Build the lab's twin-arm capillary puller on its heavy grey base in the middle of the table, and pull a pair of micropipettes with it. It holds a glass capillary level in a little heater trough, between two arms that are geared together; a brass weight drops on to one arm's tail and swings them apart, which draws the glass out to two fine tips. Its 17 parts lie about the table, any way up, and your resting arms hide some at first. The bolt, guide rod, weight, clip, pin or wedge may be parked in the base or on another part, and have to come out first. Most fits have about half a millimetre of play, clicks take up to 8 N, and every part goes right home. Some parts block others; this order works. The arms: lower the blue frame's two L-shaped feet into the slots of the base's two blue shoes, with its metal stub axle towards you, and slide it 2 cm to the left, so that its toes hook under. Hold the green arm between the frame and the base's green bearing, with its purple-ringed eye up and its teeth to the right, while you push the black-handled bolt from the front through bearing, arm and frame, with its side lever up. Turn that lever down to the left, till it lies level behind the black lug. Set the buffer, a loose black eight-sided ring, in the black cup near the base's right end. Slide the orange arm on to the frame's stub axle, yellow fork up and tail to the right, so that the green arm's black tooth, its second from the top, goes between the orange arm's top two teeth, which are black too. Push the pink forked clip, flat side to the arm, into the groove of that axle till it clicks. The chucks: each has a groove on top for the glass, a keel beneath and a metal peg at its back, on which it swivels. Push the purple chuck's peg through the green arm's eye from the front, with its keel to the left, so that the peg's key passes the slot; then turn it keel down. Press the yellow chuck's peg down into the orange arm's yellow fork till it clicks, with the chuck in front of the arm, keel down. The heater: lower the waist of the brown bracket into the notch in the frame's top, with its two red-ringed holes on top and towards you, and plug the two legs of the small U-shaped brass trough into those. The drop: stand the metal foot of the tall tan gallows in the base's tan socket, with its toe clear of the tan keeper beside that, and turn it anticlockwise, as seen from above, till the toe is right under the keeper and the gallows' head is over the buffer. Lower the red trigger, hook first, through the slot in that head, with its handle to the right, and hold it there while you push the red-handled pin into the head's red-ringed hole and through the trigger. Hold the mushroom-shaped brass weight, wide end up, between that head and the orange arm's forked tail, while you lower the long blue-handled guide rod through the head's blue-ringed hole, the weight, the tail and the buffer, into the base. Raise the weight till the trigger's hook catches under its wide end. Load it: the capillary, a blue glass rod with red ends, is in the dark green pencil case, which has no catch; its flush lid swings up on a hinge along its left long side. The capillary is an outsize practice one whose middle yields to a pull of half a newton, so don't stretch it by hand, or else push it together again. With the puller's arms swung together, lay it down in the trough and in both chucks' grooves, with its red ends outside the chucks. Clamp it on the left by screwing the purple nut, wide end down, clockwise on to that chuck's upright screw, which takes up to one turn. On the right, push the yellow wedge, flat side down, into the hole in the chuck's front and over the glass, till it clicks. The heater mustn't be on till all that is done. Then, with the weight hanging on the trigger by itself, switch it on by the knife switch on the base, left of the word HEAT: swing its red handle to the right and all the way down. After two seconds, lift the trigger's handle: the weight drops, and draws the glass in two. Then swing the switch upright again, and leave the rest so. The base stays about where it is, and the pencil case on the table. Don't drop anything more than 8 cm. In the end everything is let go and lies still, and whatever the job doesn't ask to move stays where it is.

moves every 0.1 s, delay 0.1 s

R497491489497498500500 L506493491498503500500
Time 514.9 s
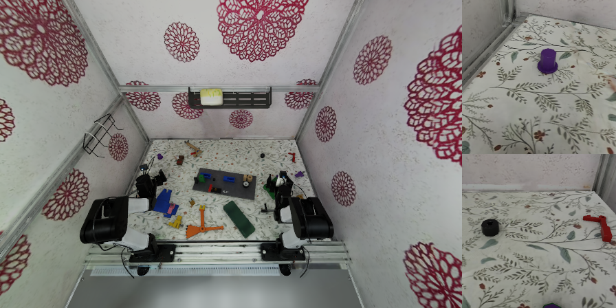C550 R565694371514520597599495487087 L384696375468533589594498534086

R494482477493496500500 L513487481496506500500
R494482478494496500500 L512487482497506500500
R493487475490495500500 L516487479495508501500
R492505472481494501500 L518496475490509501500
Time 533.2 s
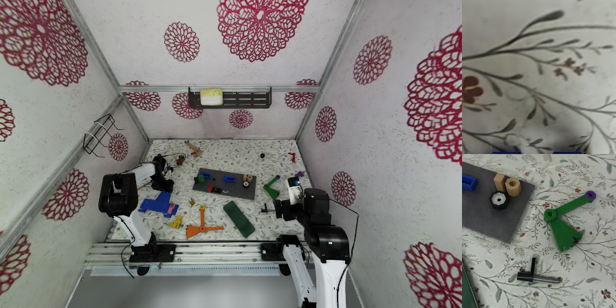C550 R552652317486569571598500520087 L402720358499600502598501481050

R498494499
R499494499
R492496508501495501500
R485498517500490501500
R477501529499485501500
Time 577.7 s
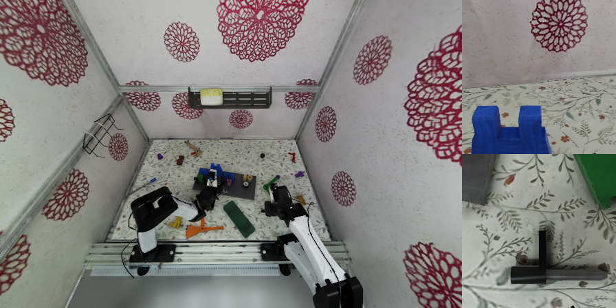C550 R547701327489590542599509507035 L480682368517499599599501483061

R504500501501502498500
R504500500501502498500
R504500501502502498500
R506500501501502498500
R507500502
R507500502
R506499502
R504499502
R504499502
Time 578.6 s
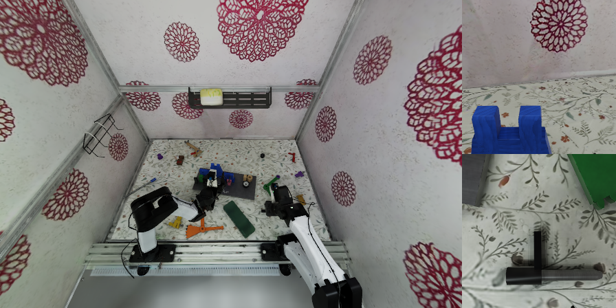C550 R548701327490590542599508506035 L480682368517499599599501483061

R503499501
R503499501
R503499501
R503499501
R503499501
R503499501
R503500501
R503500501
R502499501
R502499501
R502499501
R503499501
R503499501
R502500501
R502500501
R502500501
R503499501
R503499501
R502500501
R502500501
R502500501
R501511508498500499500
R500522514496500499500
R498531519494499499500
R497532520495499500500
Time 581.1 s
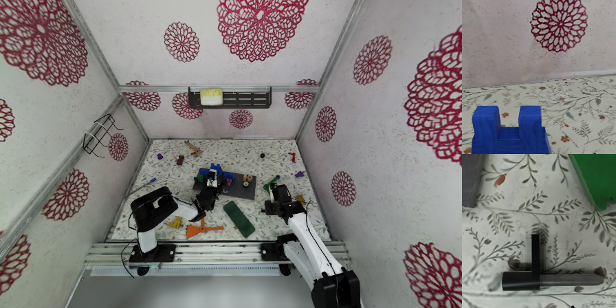C550 R548707329491593536600507506035 L480682368517499599599501483061

R496519519
R496513519504499502500
R496510517506499502500
R497512513504499501500
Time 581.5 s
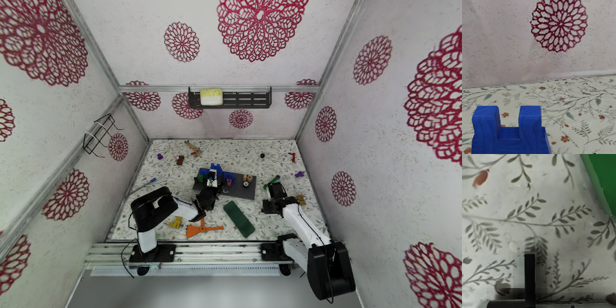C550 R548713332492594532600506506035 L480682368517499599599501483061

R497512510503499501500
R497510510503499501500
R497509509
R497508507
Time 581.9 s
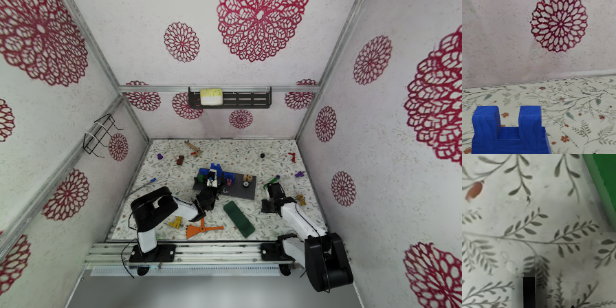C550 R547717334492594534600507506036 L480682368517499599599501483061

R497508507
R497509506
R498509506
R498506504
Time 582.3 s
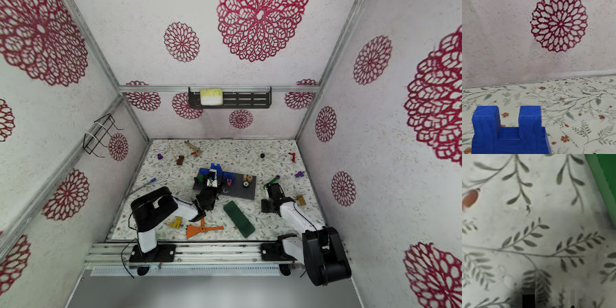C550 R547719335492594534600507506036 L480682368517499599599501483061

R498503504
R498501503
R498502501
R499502500
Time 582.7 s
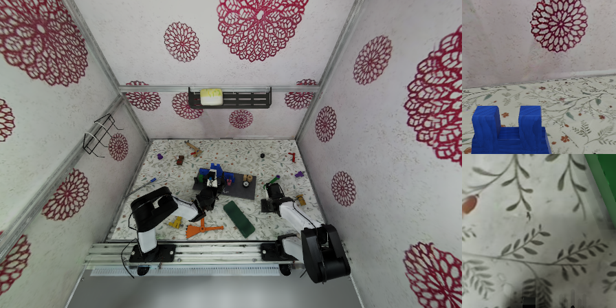C550 R547720336491593535600507506036 L480682368517499599599501483061

R499502500
R499502500
R499502500
R499502500
R499502500
R499502500
hold
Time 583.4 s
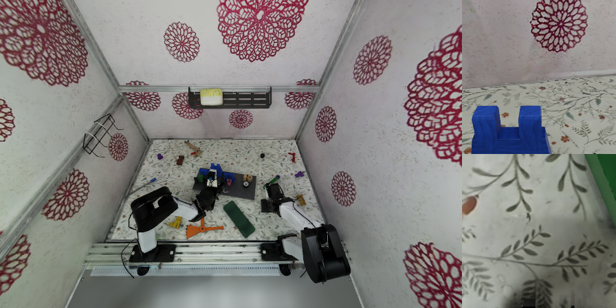C550 R547720337491593536600507506036 L480682368517499599599501483061

R499501499499500500464
R499501499499500500464
R499501499499500500486
R499501499499500500494
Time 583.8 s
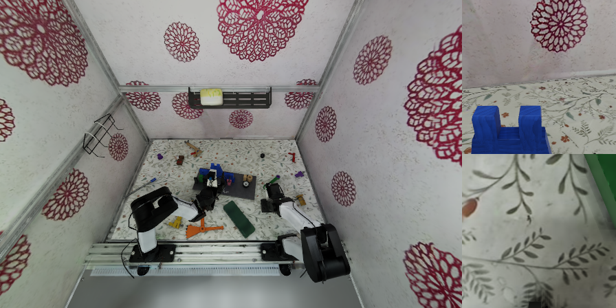C550 R547720337491593536600507506007 L480682368517499599599501483061

R500501499499500500494
R500501499499500500494
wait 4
R499489499
R499478499
R498469510499497500494
R497462524501494501494
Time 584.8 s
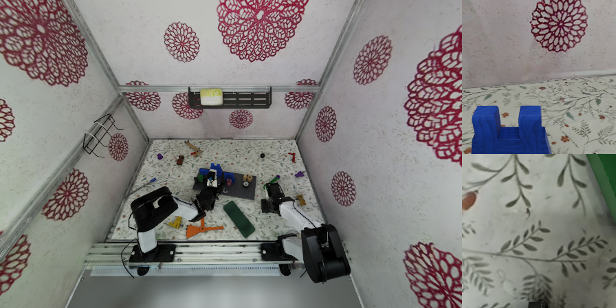C550 R547719336492594534600507506007 L480682368517499599599501483061

R495465536502491501494
R496474539500489501494
R495479539499487501494
R496484527500490501494
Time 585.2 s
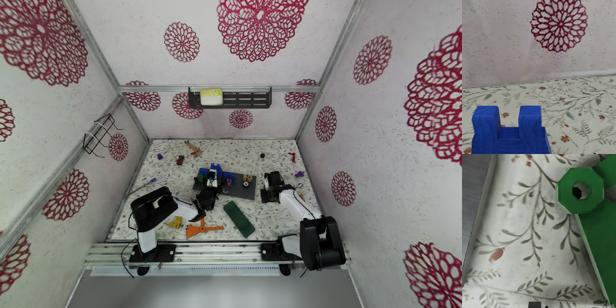C550 R546710349489594533599507514007 L480682368517499599599501483061

R496484529502489501494
R496485532502488501494
R497484543502487502494
R497484535503490502494
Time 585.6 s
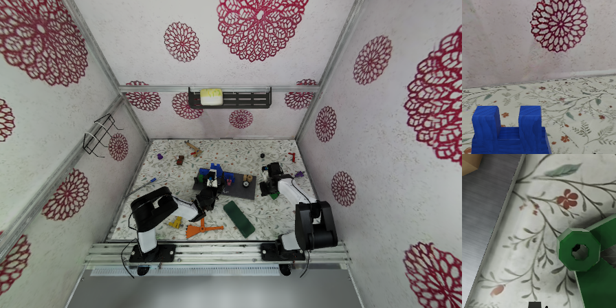C550 R545708357486594531597507523007 L480682368517499599599501483061

R498486534503490502494
R499489534503489502494
R501490544503487502494
R500491533503490502494
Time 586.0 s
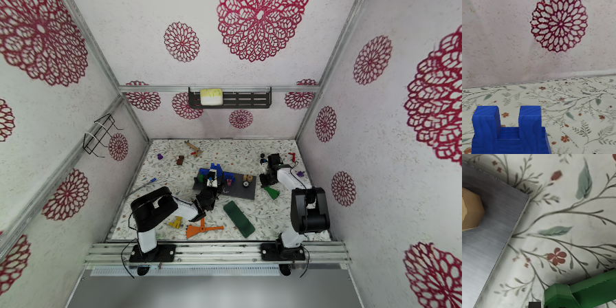C550 R545706369482593531595507532007 L480682368517499599599501483061

R501492533503489502494
R501493534503488503494
R504495544504487503494
R503495533503490503494
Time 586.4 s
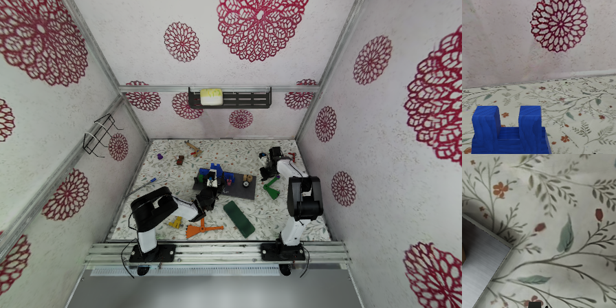C550 R547706380479593531591507541007 L480682368517499599599501483061

R503498530503489502494
R503500531503488503494
R506502539504487503494
R508506537504487503494
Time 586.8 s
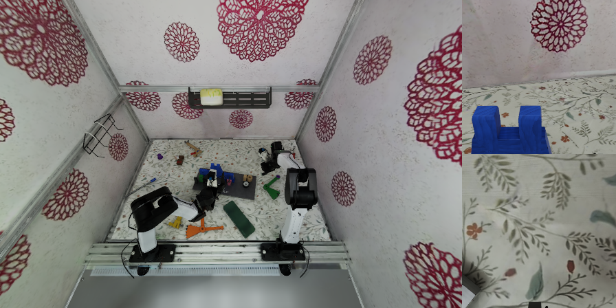C550 R549709393475592531586506551007 L480682368517499599599501483061

R507506530504488503494
R503503521503490503494
R500503514503493503494
R498504510502495503494
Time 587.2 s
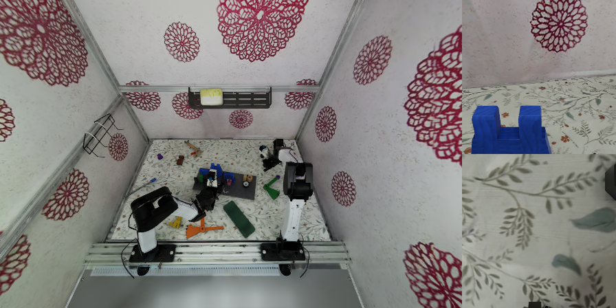C550 R552714401472591531581505558007 L480682368517499599599501483061

R498505507502497503494
R498506507502498503494
R499504508503498503494
R499501506503499503494
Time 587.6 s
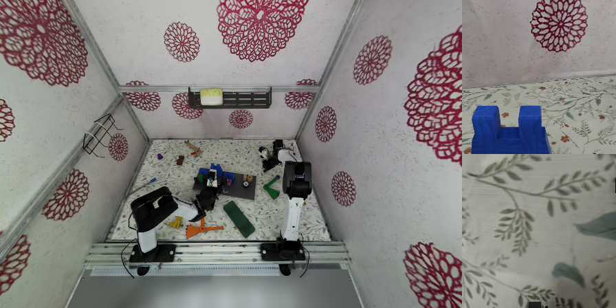C550 R552717401471591530580506560007 L480682368517499599599501483061

R499503505502499503494
R498505503502499503494
R498508502
R498510500
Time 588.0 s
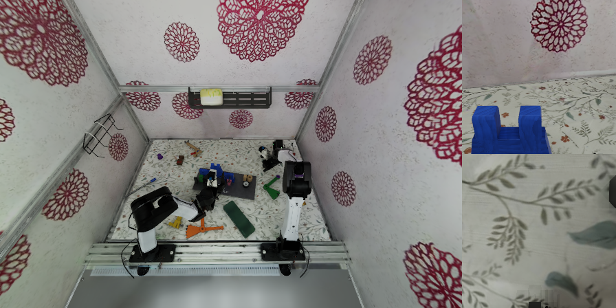C550 R552718402471590532580505560007 L480682368517499599599501483061

R498507501
R498504501
R498501502
R498500501
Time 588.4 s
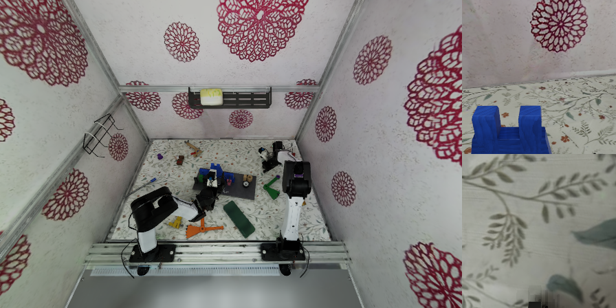C550 R552720402471590532580505560007 L480682368517499599599501483061

hold
hold
hold
hold
hold
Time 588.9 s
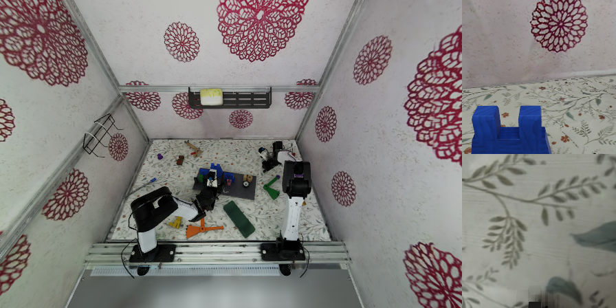C550 R552720402470590532579505561007 L480682368517499599599501483061

R499501500499500501516
R500500500499500501516
R500500500500500500513
hold
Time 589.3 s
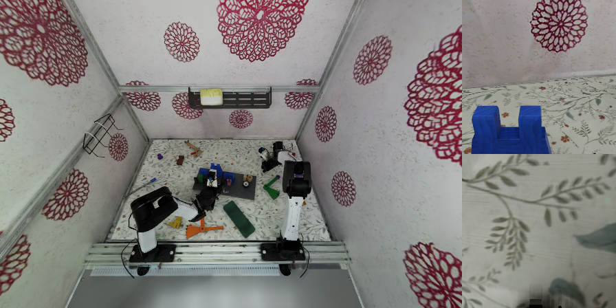C550 R551720402468589532579506561022 L480682368517499599599501483061

hold
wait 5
R504489496
R508479492
R510471488499502500500
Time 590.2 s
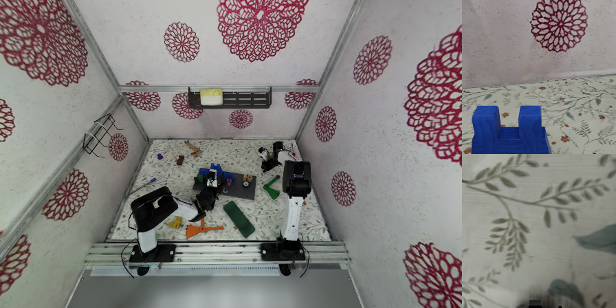C550 R552720402468589532579507561022 L480682368517499599599501483061

R510462486499503500500
R505457486498509500500
R500460484496514500500
R499465482494520501500
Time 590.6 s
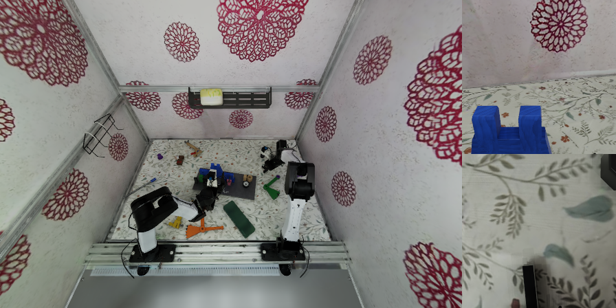C550 R555712399469590531583509556022 L480682368517499599599501483061

R502470480492525500500
R502473478490527500500
R501475478490528499500
R501476478490528499505
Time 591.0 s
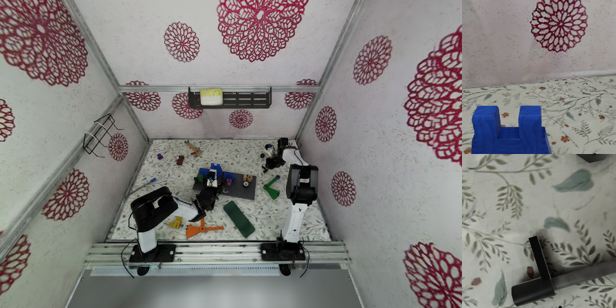C550 R556706395474592530592513538022 L480682368517499599599501483061

R502477477490529499505
R503478477490529499506
R503480477490529499500
R502481477490529499500
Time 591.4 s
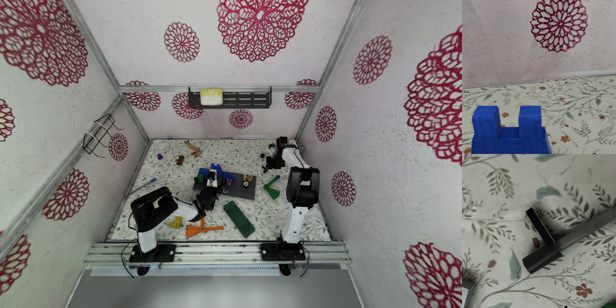C550 R556702390481595526598517511029 L480682368517499599599501483061

R502481477491529498500
R503482478491529498500
R503482478492529498500
R504484478492529498500
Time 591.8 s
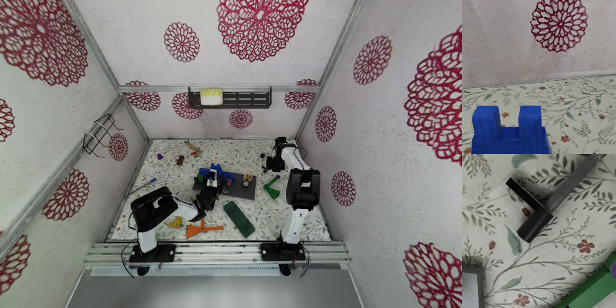C550 R556700384486597519596518480030 L480682368517499599599501483061

R504484478492529497500
R503486478492529497500
R503488477492528497500
R503490478492528497500
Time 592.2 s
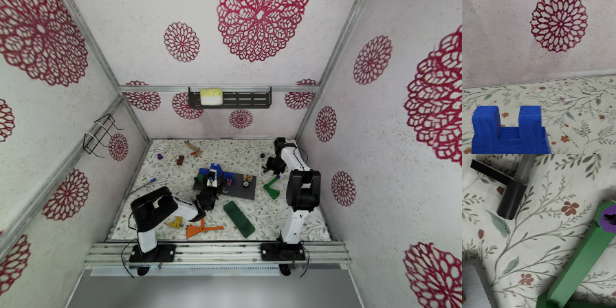C550 R557699380490599514589515457030 L480682368517499599599501483061

R504491478492526497500
R504492481494521497500
R503493482494518496500
R503493483495516496500
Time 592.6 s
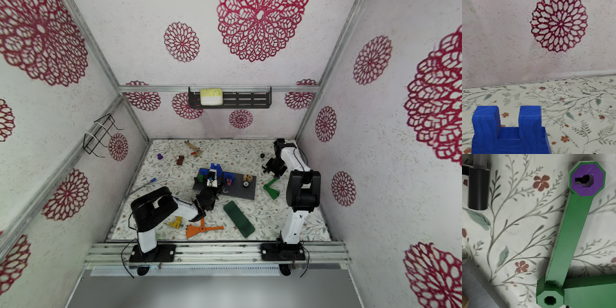C550 R557700375492599507576511435030 L480682368517499599599501483061

R503492484496515496500
R503492486497511496500
R503492487497510496500
R503491488497510496500
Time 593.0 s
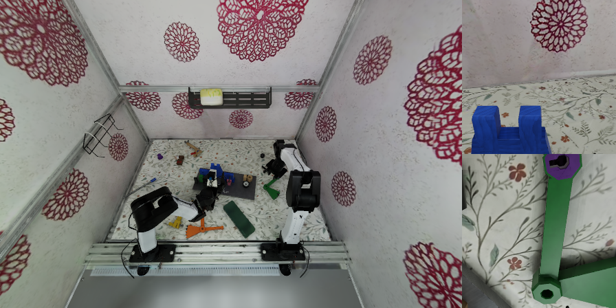C550 R558701374492600504568509427030 L480682368517499599599501483061

R504491489498508496500
R504491490499505495500
R503491492499503495500
R503490493500502495500
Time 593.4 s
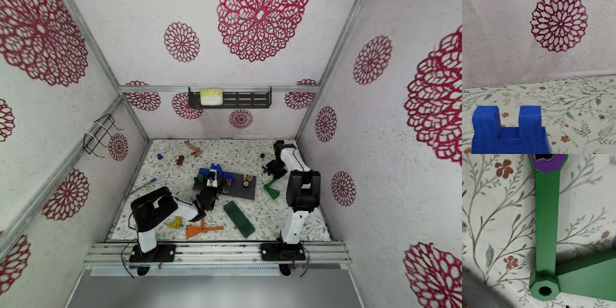C550 R558701372492600503563507423030 L480682368517499599599501483061

R503489494500501495500
R503489494500501495500
R503489494500500496500
R503489494501500496500
R503489495501500496500
R503489495501500495500
R503489495501500496500
R503489495501500496500
R503489495501500496500
R503489495501500496500
R503489495501500496500
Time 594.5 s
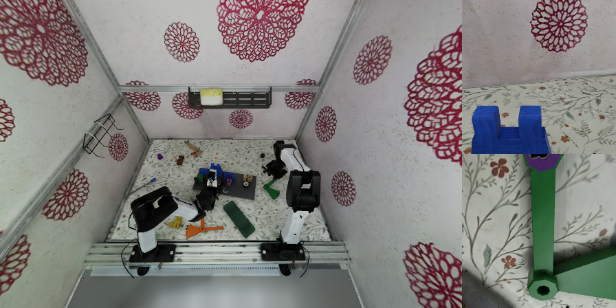C550 R558701372492600502562506422030 L480682368517499599599501483061

R503490495500500496500
R503493495500500496500
R502494495500500496500
R502494496500500496500
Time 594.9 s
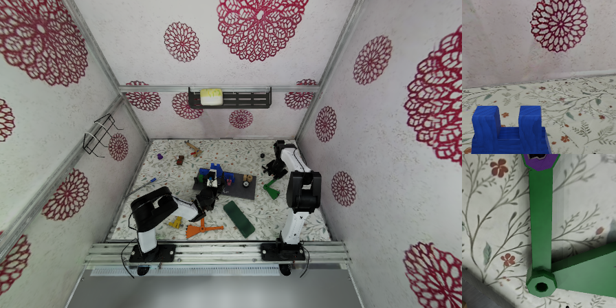C550 R558700372493600503563506422030 L480682368517499599599501483061

R502494496500500497500
R502494496500500497500
R502494496500500497500
R502494496500500497500
R502494496500500497500
R502494496500500497500
R501494497
R501496498
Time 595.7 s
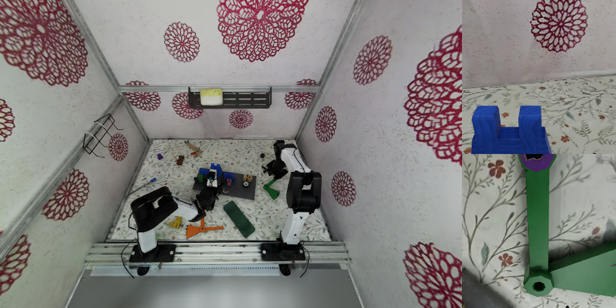C550 R558699371495600503563506422030 L480682368517499599599501483061

R500498499
hold
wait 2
R499512500500500499500
R497526499500499498500
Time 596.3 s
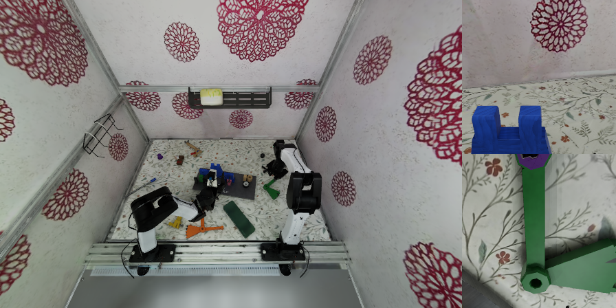C550 R558699370496600502563504422030 L480682368517499599599501483061

R496536499
R496537503501499497500
R498526509503500498500
R500525511503500498500
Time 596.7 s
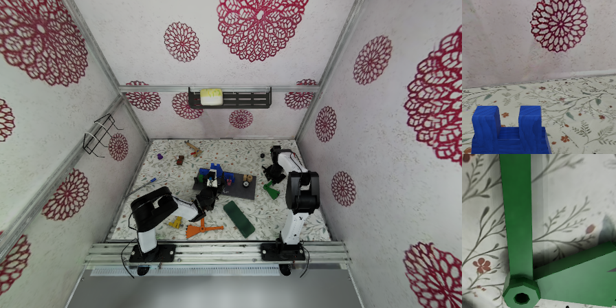C550 R557707367498600499564501423030 L480682368517499599599501483061

R501526509
R501527506
R501526504
R501523504
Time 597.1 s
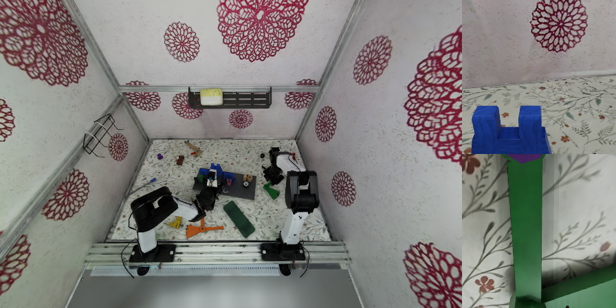C550 R557712369499600502564502423030 L480682368517499599599501483061

R501522504
R501521503
R500521502
R500521502
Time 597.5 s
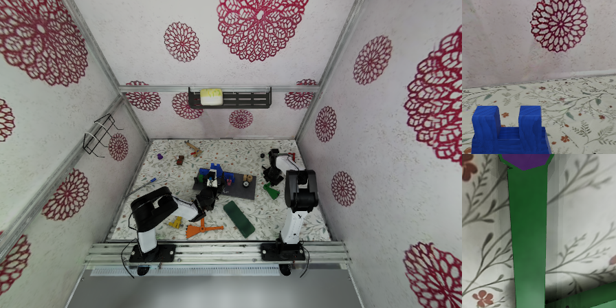C550 R557715369499600503564503423030 L480682368517499599599501483061

R500521501
R500518501
R501516501
R501513501
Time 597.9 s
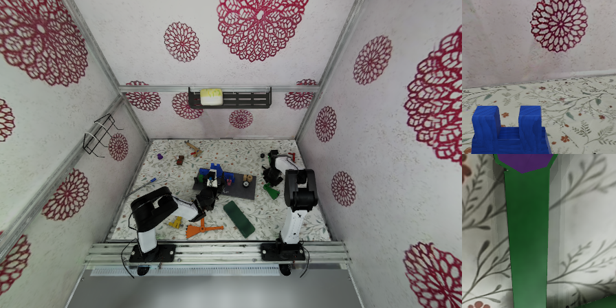C550 R557717369499600503564503423030 L480682368517499599599501483061

R501513501
R501513500
R501513500
R501513500
R501513500
R501513500
R501511499
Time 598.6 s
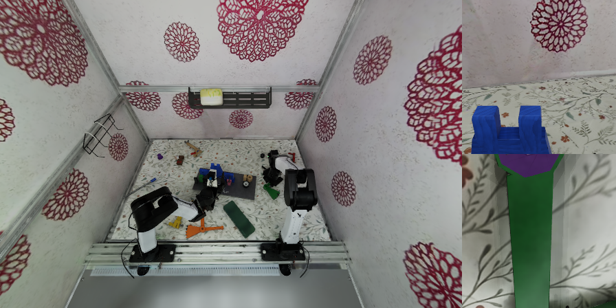C550 R557718370499600503564503423030 L480682368517499599599501483061

R501508500
R501507500
R501507499
R500507499
R501507499
R501507499
R501507499
R500507499
R500507500
R500506500
R500506500
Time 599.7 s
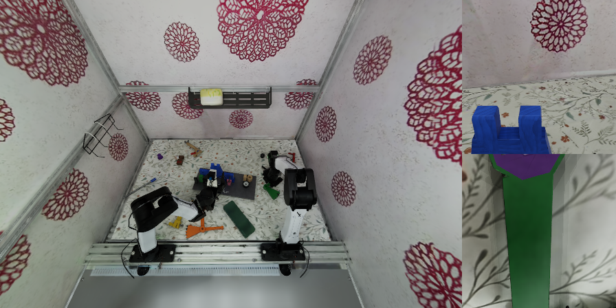C550 R557719370499600502564503423030 L480682368517499599599501483061

R500505500
R500505500
R500505500
R500505500
R501505500
R500505500
R500503500
R500502499
